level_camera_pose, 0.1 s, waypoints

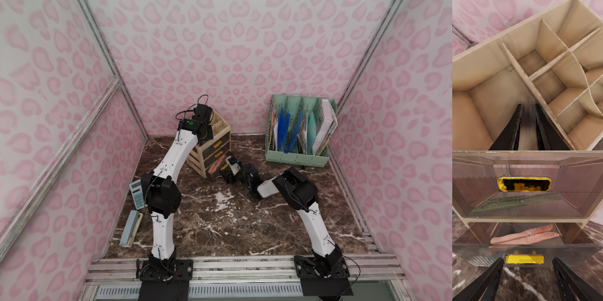R -10 837 575, -70 25 66, 68 -1 73, 75. L -125 640 630, -9 77 63, 98 -2 17, 23. Camera 884, -1 77 64, 100 1 0
R497709394430525566568499573075 L469660407491577563598498517023

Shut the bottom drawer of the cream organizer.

R491712398429528565568501573076 L468663406490580560599500516023
